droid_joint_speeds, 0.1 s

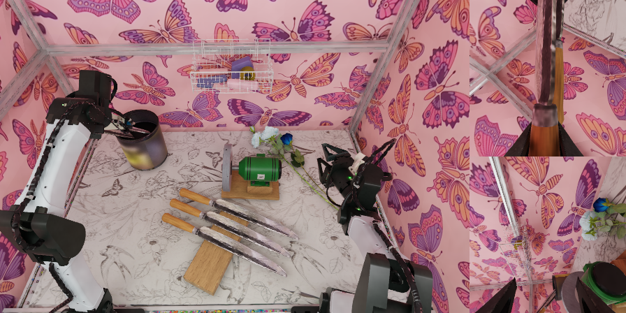R joints -15 74 35 32 -31 88, 401 -320 250, 95 29 -10, -11 0 -99, 61. L joints -6 105 121 -65 -43 90, 448 376 356, 53 63 -56, -76 7 -64, 25. Camera -119 -51 882, 63 0 -77, -1 -100 -1

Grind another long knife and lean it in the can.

[0.00, 0.00, 0.00, 0.00, 0.00, 0.00, 0.33, -0.06, 0.13, -0.33, 0.41, -0.05, 0.15, 1.00]
